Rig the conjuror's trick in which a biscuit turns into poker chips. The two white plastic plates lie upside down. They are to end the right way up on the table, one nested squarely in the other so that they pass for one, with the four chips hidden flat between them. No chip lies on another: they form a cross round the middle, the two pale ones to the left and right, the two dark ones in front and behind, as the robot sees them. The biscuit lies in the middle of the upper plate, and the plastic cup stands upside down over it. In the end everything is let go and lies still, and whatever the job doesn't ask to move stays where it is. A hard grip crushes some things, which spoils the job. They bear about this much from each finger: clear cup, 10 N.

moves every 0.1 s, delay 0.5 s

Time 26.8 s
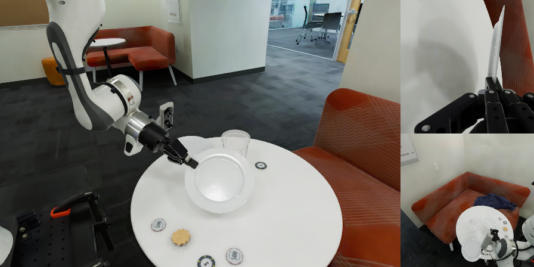C531 R496604377579545458526414456003e421465367

R509524501495498502498
R509515502496499501498
R509508502497499501498
R509504502e505507501
R508503501
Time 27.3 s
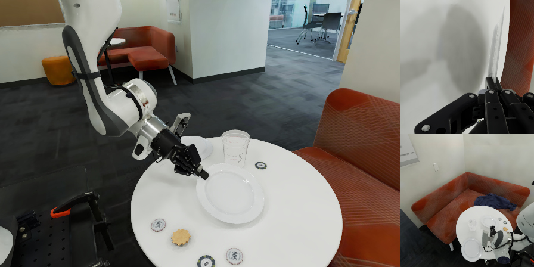C531 R500612374575551457542414472003e427467365

R508503500497499501498
R506503500
R505503499
R503502499
hold
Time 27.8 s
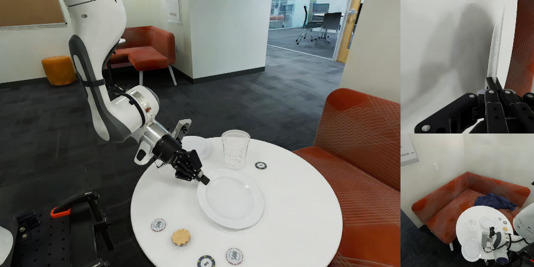C531 R500615374575550457543414473003e429471367

hold
hold
hold
R499501500500500499514
R499502500500500499513
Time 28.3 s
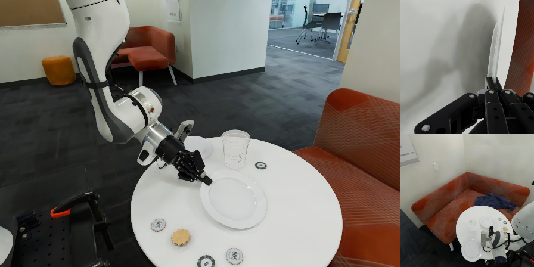C531 R502616374574550456544414475003e430472367

R497506501503500504511
R496509503505500508500
R494512504508500511500
R493512505509500513500
R488506507508500511500
R483500511506500508500
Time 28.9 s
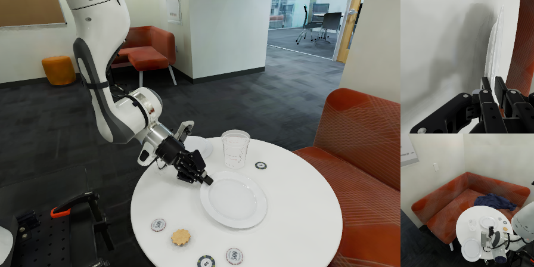C531 R502616374574550456544414475016e430472367

R480486512511504508500
R477474512516508510500
R476467502522518511500
R475462493527526512500
R472470482528536509500
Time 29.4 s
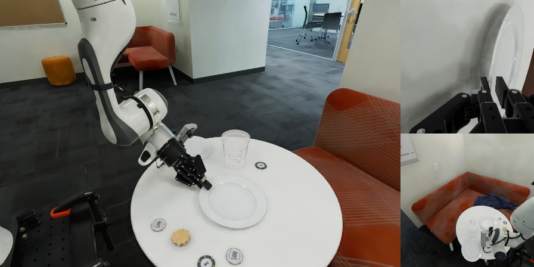C531 R500622376568562460554421469016e433471364

R468480474527544506500
R464490471526551503540
R462496472526554502540
R462499473525555501540
R464498473525555501540
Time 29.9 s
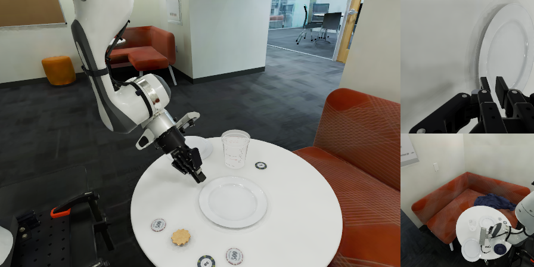C531 R495615379553577465553438442016e434463356

R465497473525556501540
R466495473525557501537
R466494474525557500528
R467494474524557500519
R467494475523556500511
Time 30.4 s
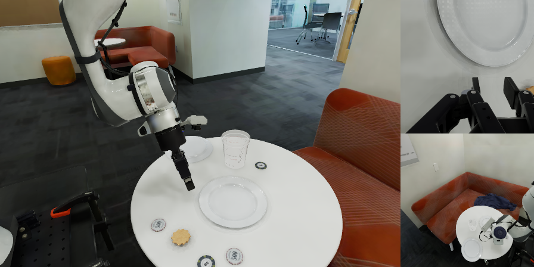C531 R486615368527589464505461408045e436456345

R469495475522555500500
R472499476519548500500
R475504478516541499500
R479512482511529499500
R482520486507520499500
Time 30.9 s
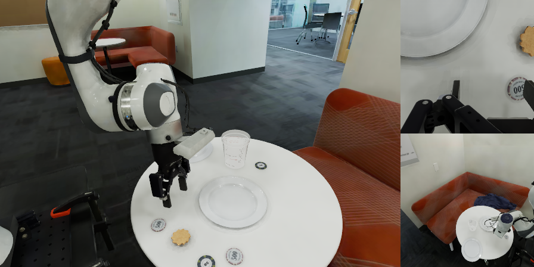C531 R477617359505598481445487418081e439453335

R487524492504513500500
R492525497502509499500
R497517500501507499500
R502510501500506498500
R504503502500505498500
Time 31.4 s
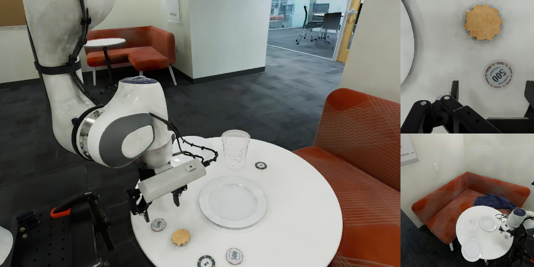C531 R469621350500600499415499447082e443454330

R505499502500505498500
R505498501500505498500
R504498501500505498500
R503498501500504498500
R501498501500503499500
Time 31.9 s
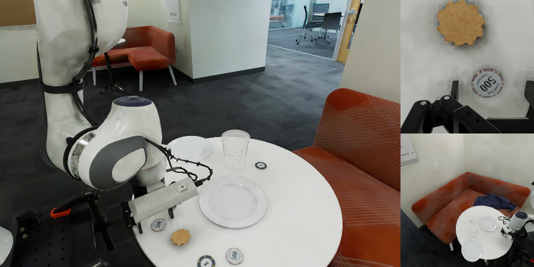C531 R466627349498600500414498449082e447460334

hold
R498499499
R499499498
R498499498
R498499499
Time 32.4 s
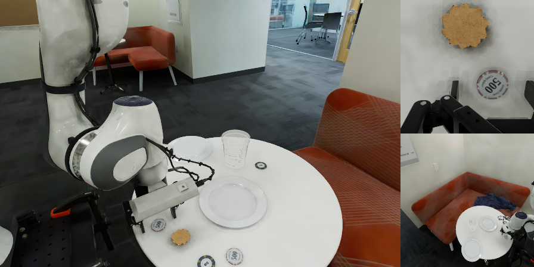C531 R467627349500600500412500452082e446460336

hold
hold
hold
hold
hold
R501499500500500500460
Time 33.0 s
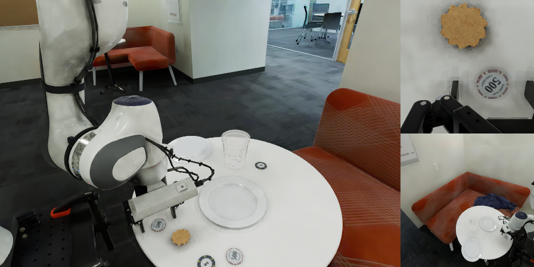C531 R467627349500600500412500453082e446460336

R501499500500500500460
R501499500500500500460
R501499500500500500460
R500499500500500500461
R500499500500500500470
R498499499500499500479
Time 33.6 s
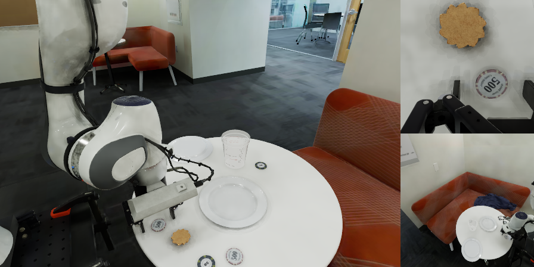C531 R467627349500600500412500453069e446460336

R498499499500499500482
R498486499500499500482
R499473500500499500482
R506465504
R513461506
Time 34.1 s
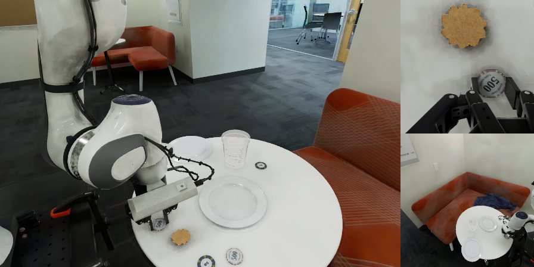C531 R467626349501600500411501454038e445459335

R534468514498498501490
R552478522498497500490
R569489531497497500490
R578498539498497501490
R577506545498497502490
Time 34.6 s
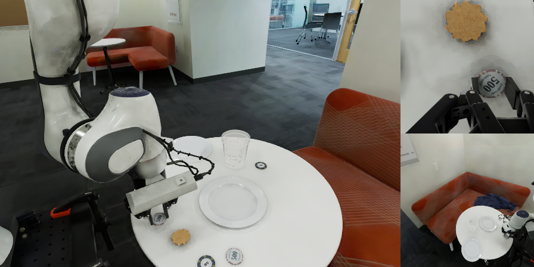C531 R468620352501600502410502455038e443455330

R576512547499497503490
R564522542499498504490
R555529536499498504490
R539536527499498504490
R527540520499498503490
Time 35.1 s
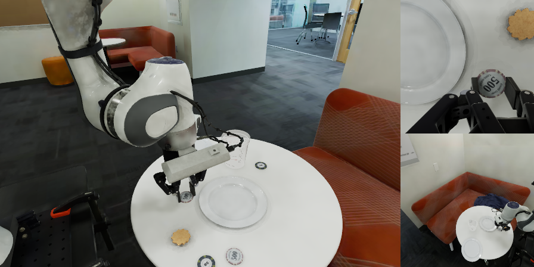C531 R491611362503600501411503455038e444453322

R516539514499498503490
R509536510498498503490
R506526506498497502490
R504518504498497501490
R504512503498497501490
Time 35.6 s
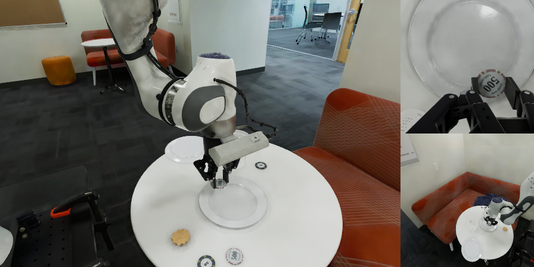C531 R510616373503600501411503455038e453462323

R503509503498497500490
R503508503498497500490
R502509502497497500490
R501508502498497501490
R501506501
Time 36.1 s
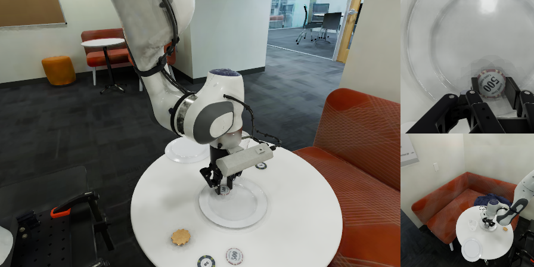C531 R512623375500600502410501456038e458469325

R501504500
R501501499
hold
R500499499
R499498499
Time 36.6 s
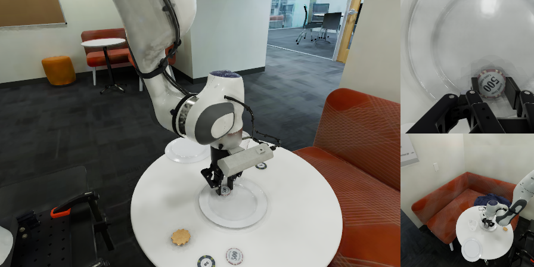C531 R512624376500600501412501453038e458471326

R499498499
R499499499
R499499499
R499499499
R499499499
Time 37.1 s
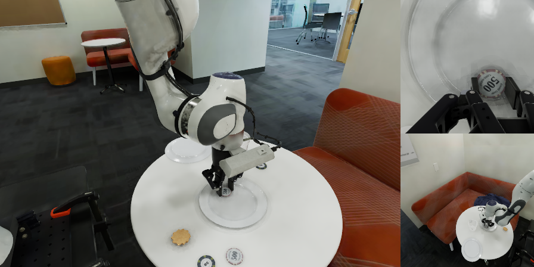C531 R513625375500600500412500453038e459472326

R499499499
R499499499
R499499499
R499499499
R499499499
R499499500
R498499500
R498499501
R498499501
R499498501
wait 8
R500500500500500500525
R500500500500500500525
R500492500500500500525
